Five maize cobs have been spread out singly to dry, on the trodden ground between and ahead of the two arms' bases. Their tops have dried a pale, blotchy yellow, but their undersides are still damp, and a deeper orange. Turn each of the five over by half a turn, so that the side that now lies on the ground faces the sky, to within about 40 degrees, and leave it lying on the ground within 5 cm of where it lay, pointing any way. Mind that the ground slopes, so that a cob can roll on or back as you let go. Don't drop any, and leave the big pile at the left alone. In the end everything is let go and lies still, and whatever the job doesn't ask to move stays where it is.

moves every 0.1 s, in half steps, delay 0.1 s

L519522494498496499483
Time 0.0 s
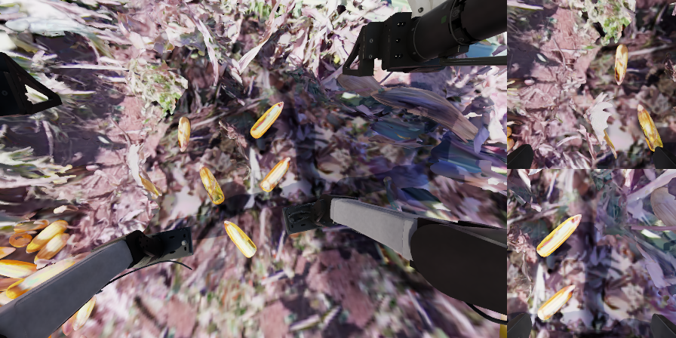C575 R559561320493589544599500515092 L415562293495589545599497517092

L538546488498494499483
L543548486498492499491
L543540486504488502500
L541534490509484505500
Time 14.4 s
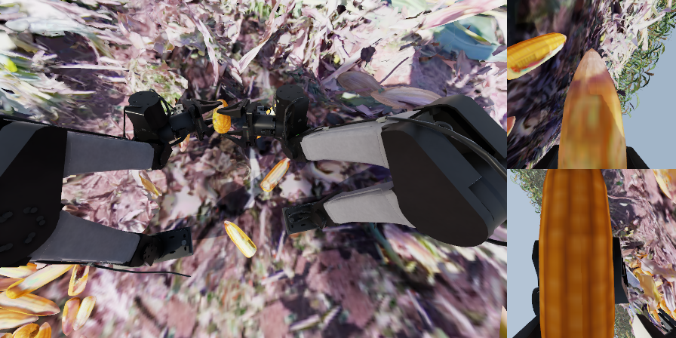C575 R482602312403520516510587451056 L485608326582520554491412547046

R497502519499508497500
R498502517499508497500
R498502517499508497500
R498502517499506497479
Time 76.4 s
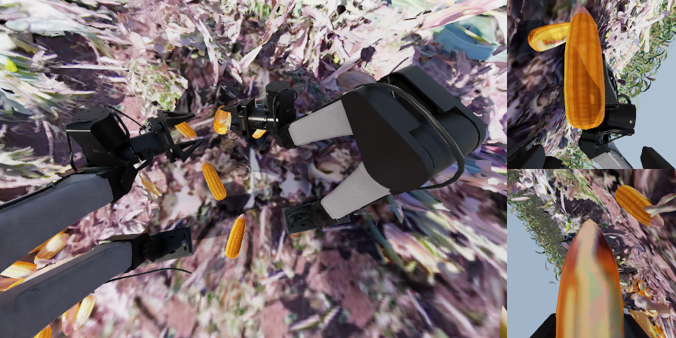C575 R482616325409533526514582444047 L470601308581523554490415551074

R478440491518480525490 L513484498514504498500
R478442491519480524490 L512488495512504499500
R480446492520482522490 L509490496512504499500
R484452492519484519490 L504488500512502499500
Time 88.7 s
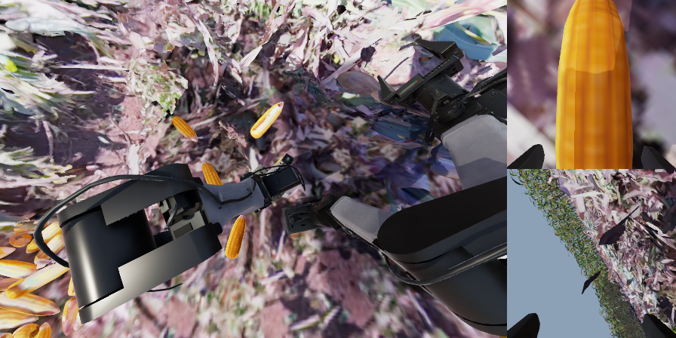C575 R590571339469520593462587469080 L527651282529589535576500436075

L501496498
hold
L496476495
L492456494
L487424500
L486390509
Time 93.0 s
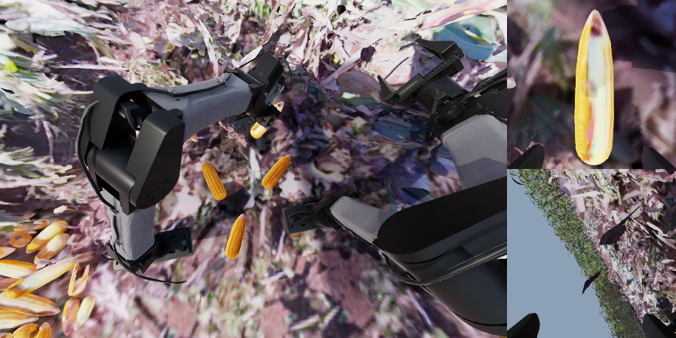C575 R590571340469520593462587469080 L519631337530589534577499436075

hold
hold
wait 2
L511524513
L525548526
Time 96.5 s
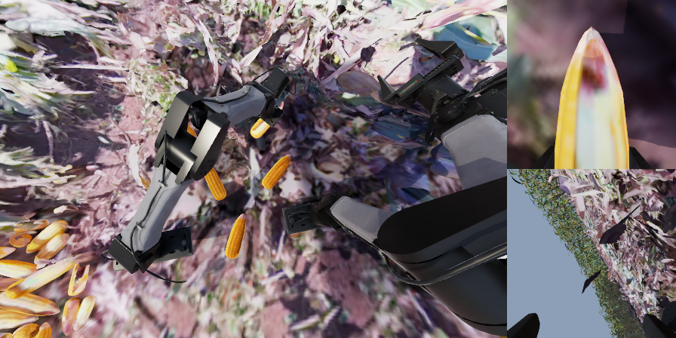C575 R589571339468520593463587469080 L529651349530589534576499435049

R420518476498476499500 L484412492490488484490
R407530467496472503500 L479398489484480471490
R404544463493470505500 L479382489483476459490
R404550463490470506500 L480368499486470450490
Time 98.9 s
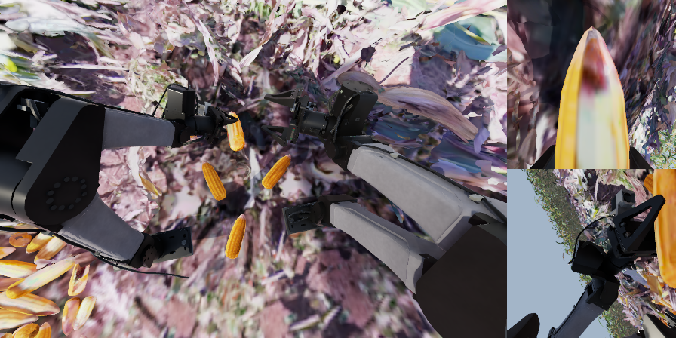C575 R510593313406519530502588453080 L492630326578552535535418544049

R471532496496498498500 L492364516527490453490
R474528498497498496500 L491370513527490458490
R471532494495498497500 L487374507526490459490
R479530496493500496500 L491378509529494466490
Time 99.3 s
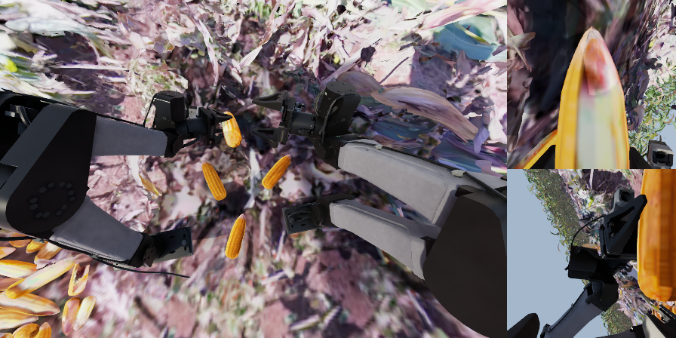C575 R503596312404519523506588453080 L489626325580542543514417554049

R484524501 L493378510532496469490
R487522502496502495500 L494380511533498472490
R487522504495502497500 L493384505530498473490
R487520504 L493386505532498474490
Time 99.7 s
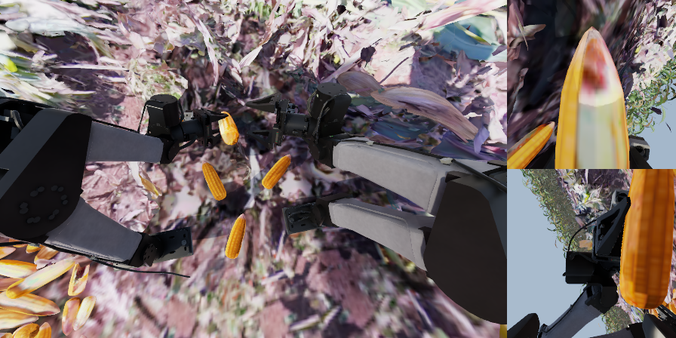C575 R501597311404519521507588453080 L487624325580537547505418557049

R484516505497502496500 L492388503532498474490
R486512506 L492388503531498476490
R491512509 L495390506533500479490
R494508511 L498392508538504484490
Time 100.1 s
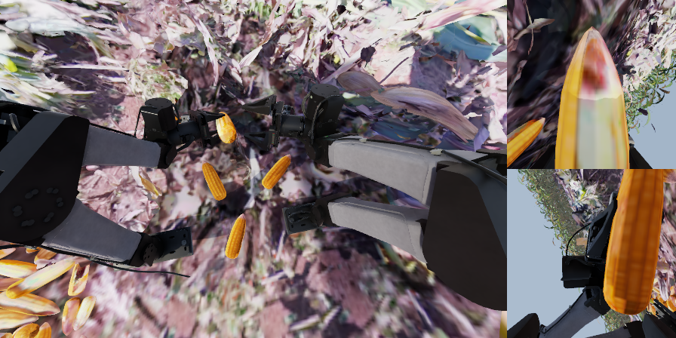C575 R498599310404519518509588453080 L485622325579534551495421561049

R497506510 L502396510539506486490
R499506511 L502402505540506489490
R499506511 L502404505539508491490
R499506511 L502404505539508491490
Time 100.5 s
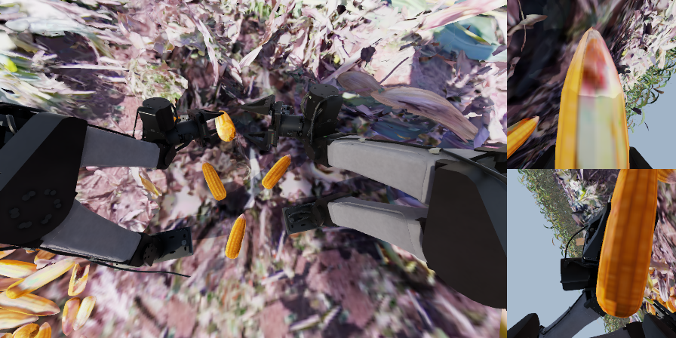C575 R498599311404519518509588453080 L485620325580532551493420560049

R498506508 L503410508536506492490
R500506504 L503430506531504493490
R501504503 L504454505522504496490
L503478504514502498490
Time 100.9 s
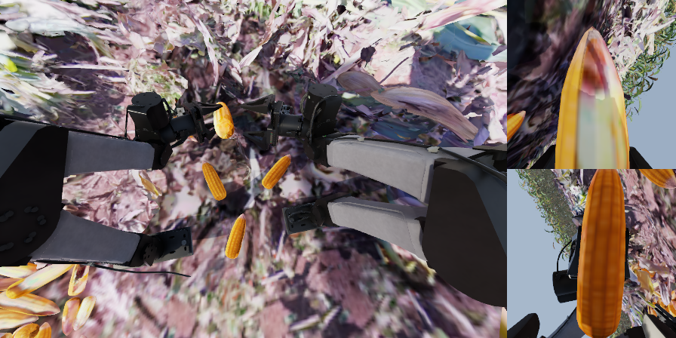C575 R498599312404521521508587452080 L485610325582522552491414549049

L500490504507500499490
L498494504
L498500504
hold
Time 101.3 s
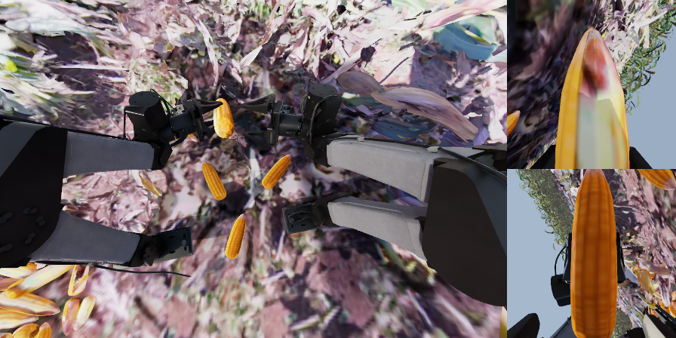C575 R498599312404521521508587452080 L485608326583519553491412547049

hold
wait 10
R474504502499496502500
R448508504499494502500
R433508508
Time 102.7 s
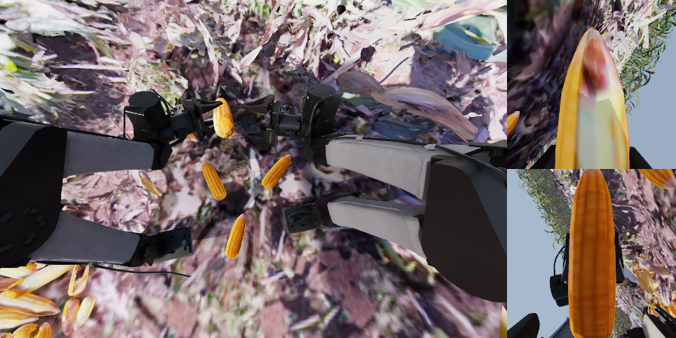C575 R495602311404521517510586450080 L485608326583519553491412546049

R434496518
R450488526507508504500
R458488528507510504500
R472490524505510503500
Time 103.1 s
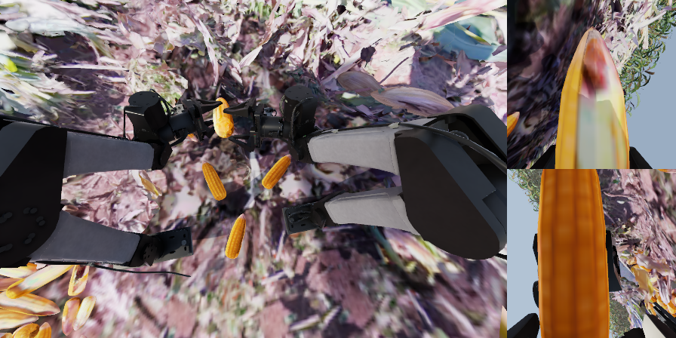C575 R486603310403521514512586450080 L485608326582519553491412546049

R480488521505508503500
R490486519505506503477
R493488517504506502477
R495490513504504502488
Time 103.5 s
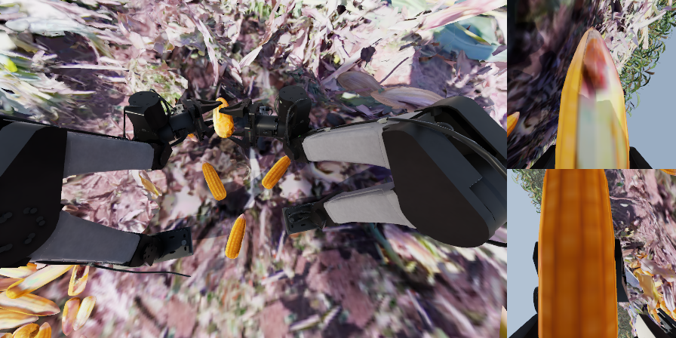C575 R484602312403520517510587452058 L485608326582520553491412546049

R496498507
R496498507
R496496507
R497496505500502500480
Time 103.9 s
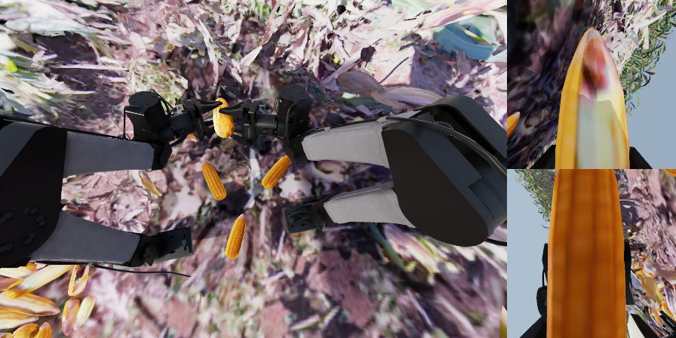C575 R483602313404520517509587451058 L485608326582520553491412546049

R498496504500502500480
R499498502500502500485
R499498502500500500485
R499500502500500500485
L500500500500500500534
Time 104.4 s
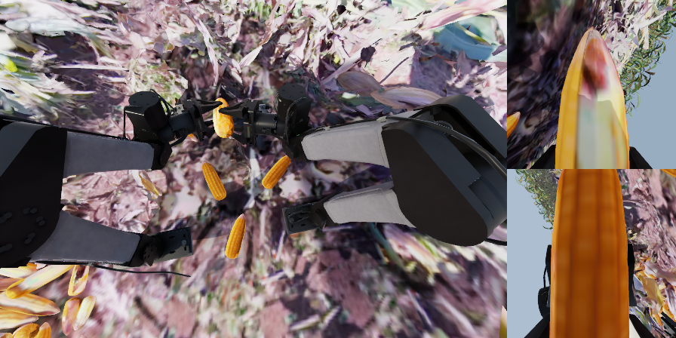C575 R483602313404520518509587452053 L485608326582520553491412546049

L500500500500500500534
L500500500500500500522
R500490500
R498490499
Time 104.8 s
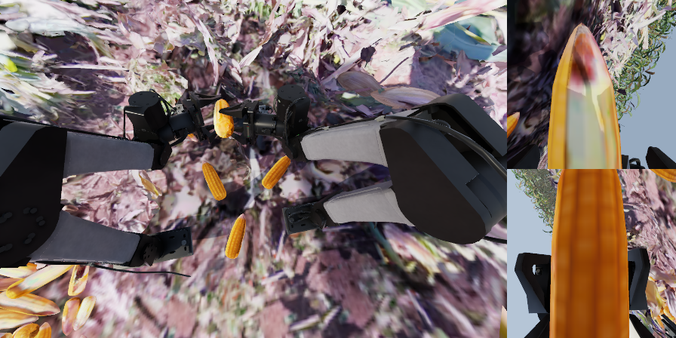C575 R483604314404521519509586450053 L485608326582519553491412546082

R498490499
R522488500504498500490 L483496489
R546488502 L466492478
R555492504504500488490 L451488468499502506500
R555492504507500479490 L450486453499508515500
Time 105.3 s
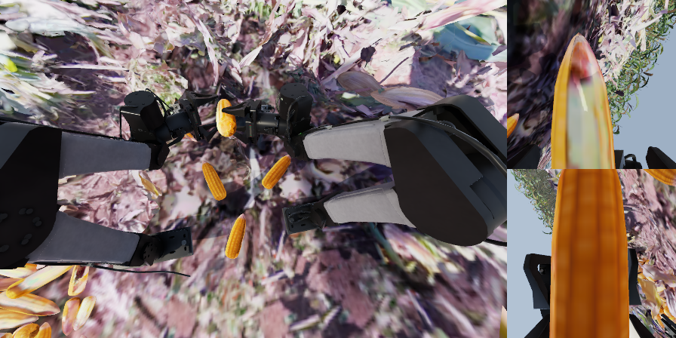C575 R486603315405523520509586449053 L482607326581519555490411545082

R547504500504498466490 L458492451496512525500
R547514504502500458490 L466508448490516531500
R554530513499504450490 L468520449485518533500
R561544516498508443490 L469518452486518536500
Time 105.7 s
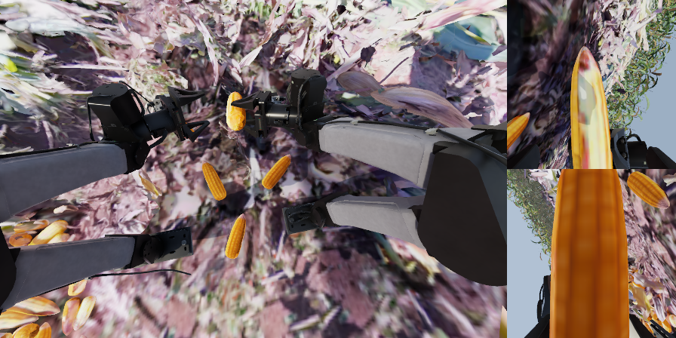C575 R493601319410537524522585452053 L473602322579527555503409541082

R563554517496508439490 L463512449485518537500
R565554518497510437490 L464508443486518540500
R562556519497510437490 L457506439487520543500
R563562522495510436490 L450506436485518546500
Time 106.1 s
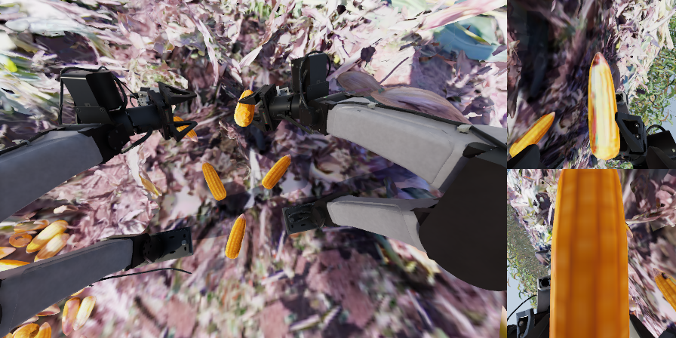C575 R500605325424559529541577451053 L467599319576541550523411539082

R560572523493510435490 L445506433485518551500
R561572521494510434490 L444502430483518554500
R558570519496510435490 L444498426483520554500
R554568517496508435490 L442496425483520554500
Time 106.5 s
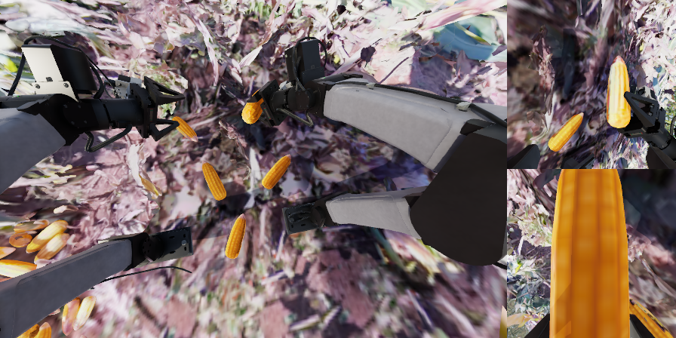C575 R508614331446578533558562447053 L457596316566559547547419537082

R552568518496510435490 L442494422483520554500
R553568519496512435490 L443492423483520554500
R554568517499512434490 L442488425483518554500
R555566515499512434490 L440486426485518555500
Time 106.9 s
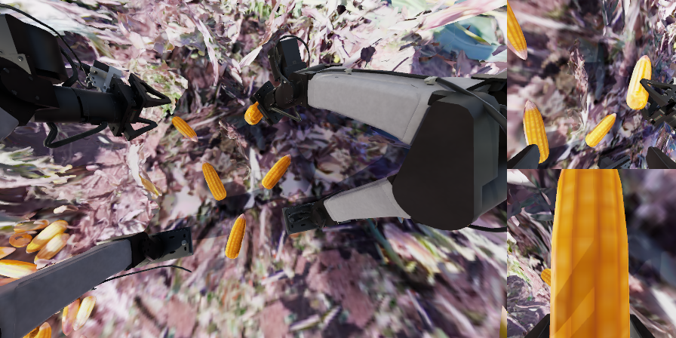C575 R511622336470589534570545444053 L448593311551575542569435533082

R556566514498512431490 L437484426485518555500
R556566514498514431490 L437482426485518555500
R556566509498516431490 L437480426485516555500
R559566504499518429490 L437480426485516555500
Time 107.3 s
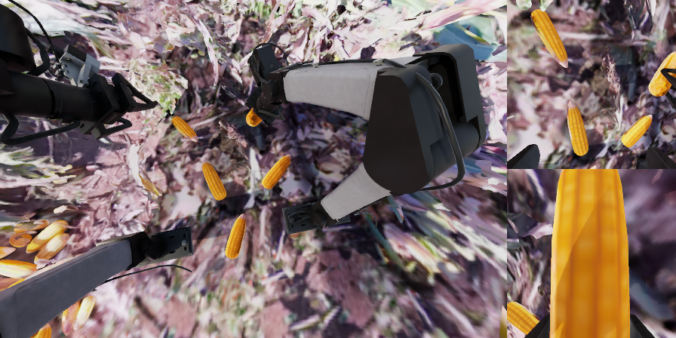C575 R513632340496593536578526443053 L438589307532586540586456527082

R559564499498518436490 L440480430484514552500
R557558494497516444490 L444482435485514546500
R557548491498514452490 L453488439484512539500
R553532489500512462490 L465494446483508527500
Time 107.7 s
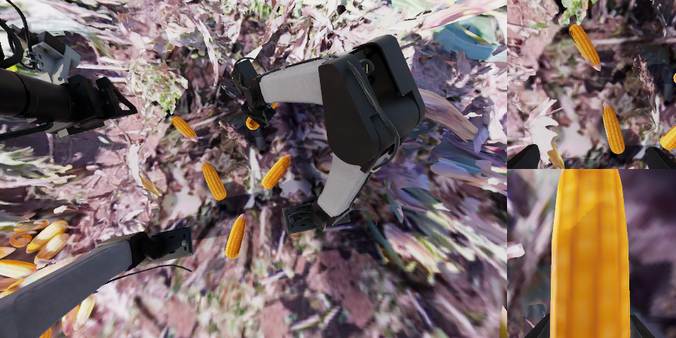C575 R515642342516592536579510439053 L430585302513591538595477521082

R547526488498508470490 L472494449485506524500
R543522486497508476490 L477492454487506520500
R541524486498506478490 L478490455488504519500
R539526486498506478490 L480490456489504517500
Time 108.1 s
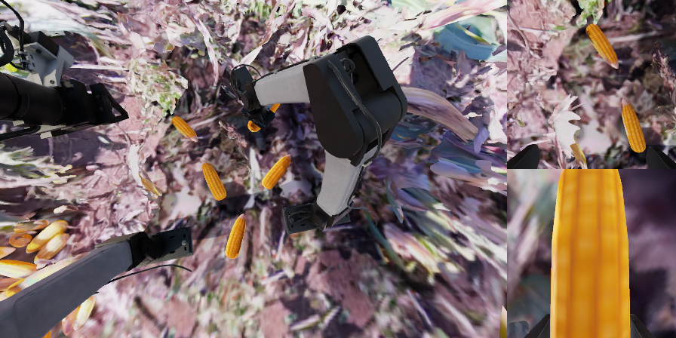C575 R517645342521591535578506438053 L426584300505593536597487519082

R538526488499506481490 L479490458489504517500
R539528486497506480490 L481492458489504517500
R540530485497504480490 L481490458489504517500
R541524483497504480490 L486492461489502512500
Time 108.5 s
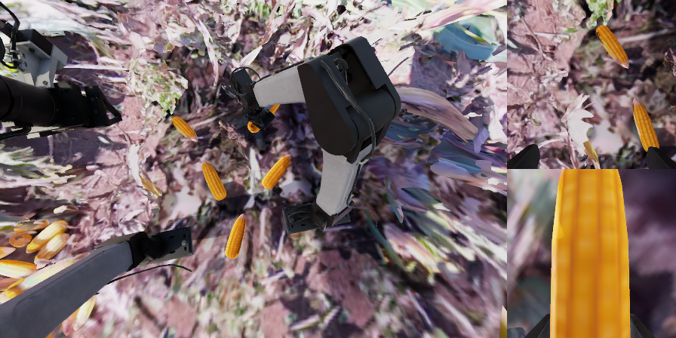C575 R517647343521591536578506438053 L424583299499593536598494517082

R541520483497504480490 L493494462489502508500
R542516479497504480490 L496498464491500504500
R543516478495506479490 L498498465489500503500
R544518476493506478490 L498500465490500502500
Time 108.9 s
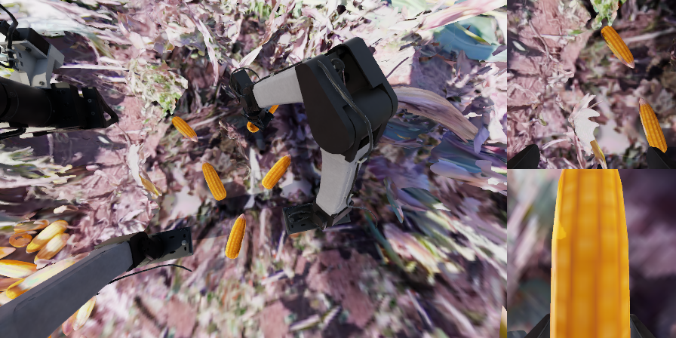C575 R516647343520591537578508438053 L423582298497593537599497516082

R544518476493504478490 L499502468490500502500
R543516475492504480490 L500502470490500502500
R535512480495504484490 L502502479491500500500
R526506484495502488490 L501502485494500499500
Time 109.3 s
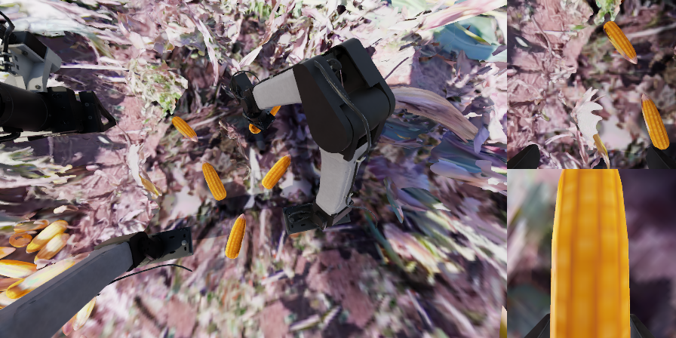C575 R519649342526589536577503437053 L422582295496594534599498516082

R515504490497502494490 L501502494
R508502493
R503502495
hold
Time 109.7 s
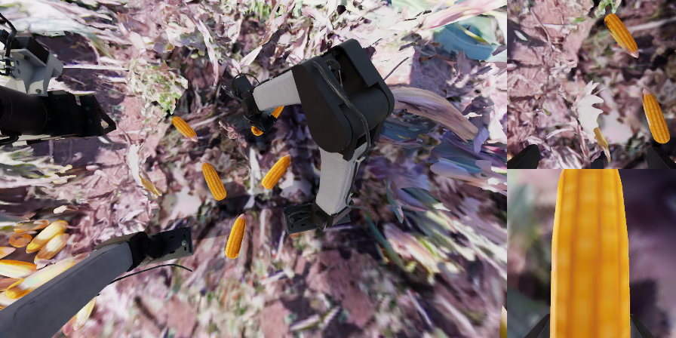C575 R521649341529589535577500436053 L423583294496595532599498516082

hold
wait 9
R500504500
R500508500
R500512500
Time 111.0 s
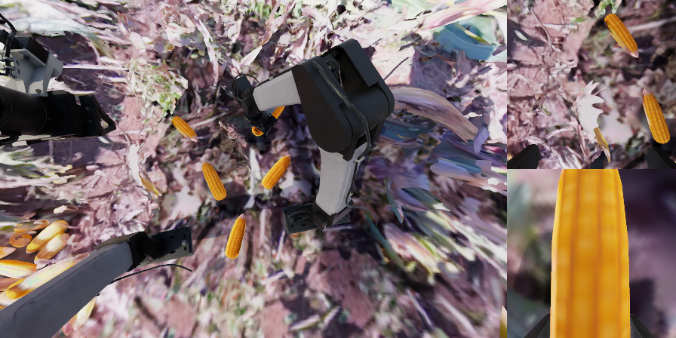C575 R522650340530589534577499436053 L422583294496595532599498516082

R496516503
R495516504
R494514508
R492520507
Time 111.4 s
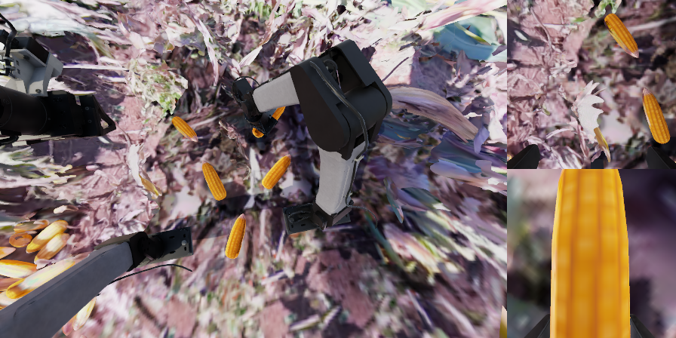C575 R522651340530589534577498436053 L422583294496595532599498516082

R493524505
R500500500500500500490
hold
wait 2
R496500503502500501526
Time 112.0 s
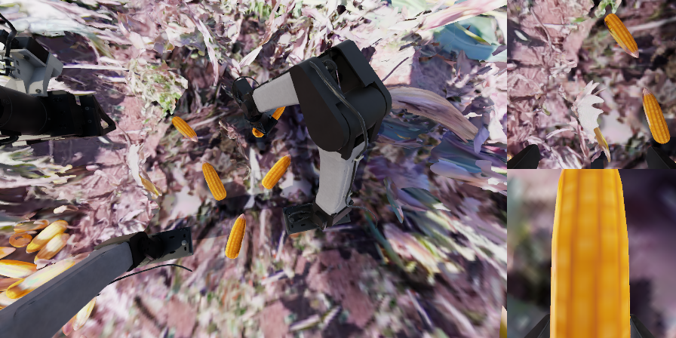C575 R522651340530589534577498436053 L422583294496595532599498516082

R497502501502500501526
R499502502502500501519
R499502502
hold
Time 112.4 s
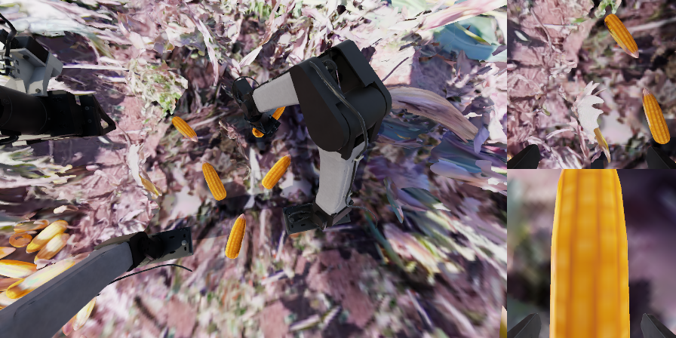C575 R522651340531589534577498436078 L422583294496595532599498516082

hold
R496488500
R495476497
R494452495
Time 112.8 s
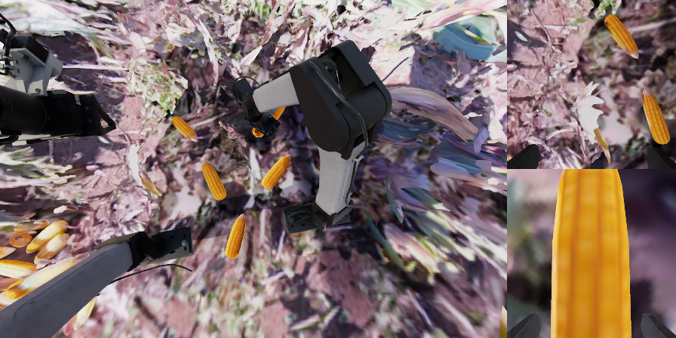C575 R522651340531589534577498436078 L422582294496595532599498516082

R493428492
R489394492
R481368492
R477350492
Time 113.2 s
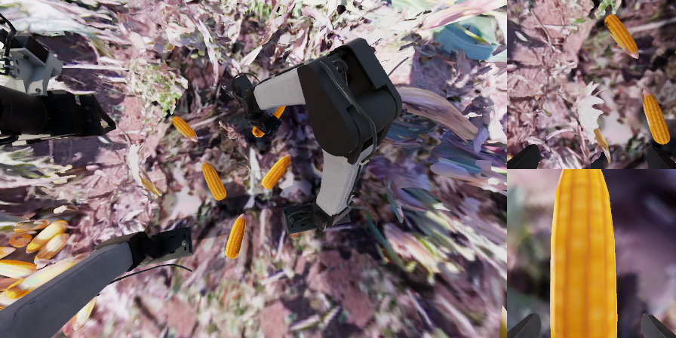C575 R522642339531589534576498435078 L422582294496594532599498516082

R482346484
R488354476
R493362469493500496500
R501402471494500495500
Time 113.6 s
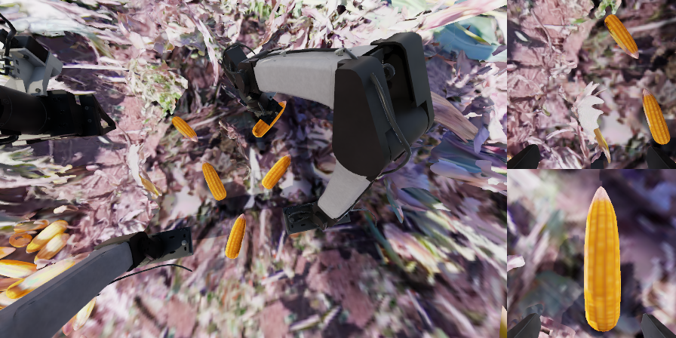C575 R518624340529589536576502436078 L422582294496594532599498516082

R507436474494500495500
R511464474494500495500
R507470483
R501468489
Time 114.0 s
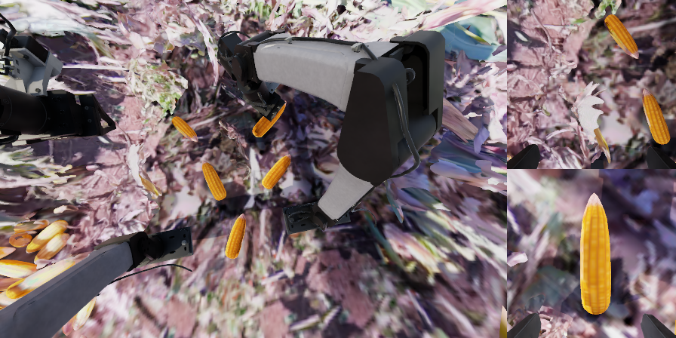C575 R518618337531589533576498435078 L422582294496594533599498516082

R499468493
R497470496
R496474498
R497486501
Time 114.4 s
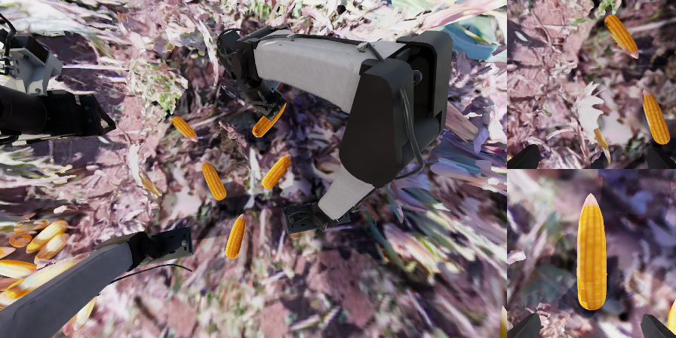C575 R518615336531589534576498435078 L422582294496594533599498516082

hold
hold
hold
hold
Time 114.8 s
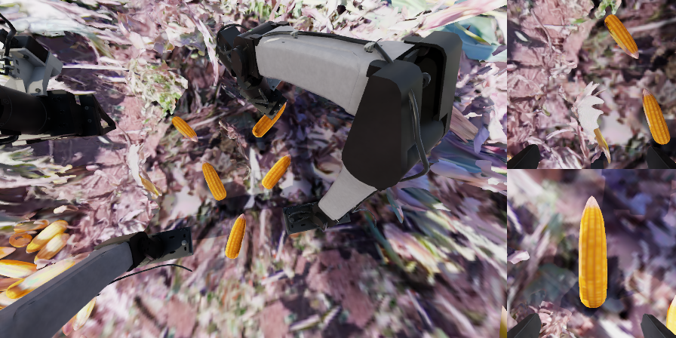C575 R518614336531589534576498435078 L422582294496594533599498516082

hold
hold
hold
hold
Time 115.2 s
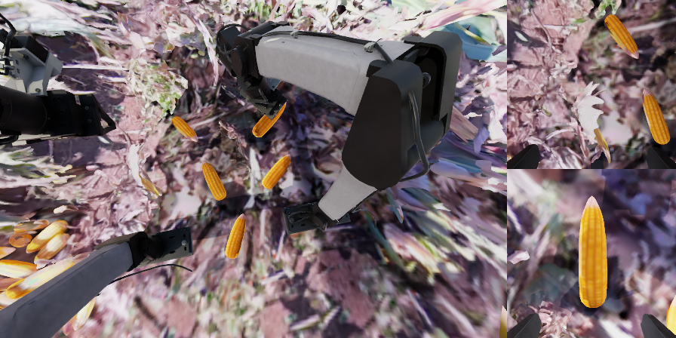C575 R518614336531589534576498435078 L422582294496594533599498516082

hold
hold
hold
hold
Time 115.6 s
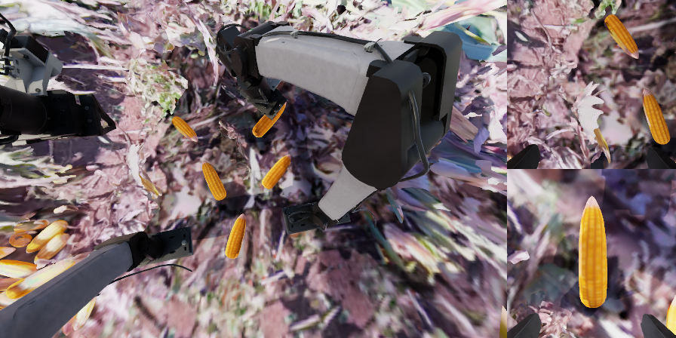C575 R518614336531589534576498435078 L422582294496594533599498516082

hold
hold
hold
hold
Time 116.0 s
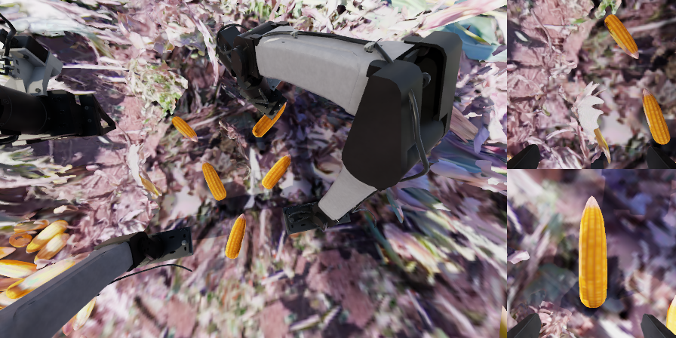C575 R518614336531589534576498435078 L422582294496594533599498516082

done
